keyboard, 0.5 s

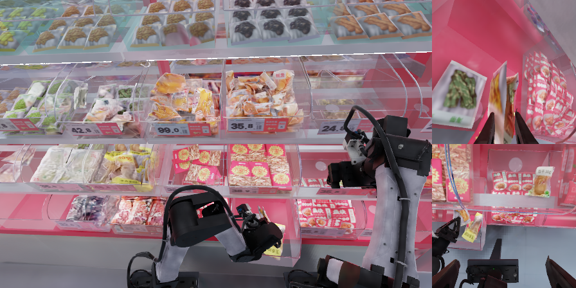R 335 540 418, 1 89 46, 100 0 -2, 92. L 130 833 468, 31 49 81, 75 -66 10, 20. Camera 750, -4 67 74, 100 6 0

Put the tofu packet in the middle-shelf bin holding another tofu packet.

L> x3
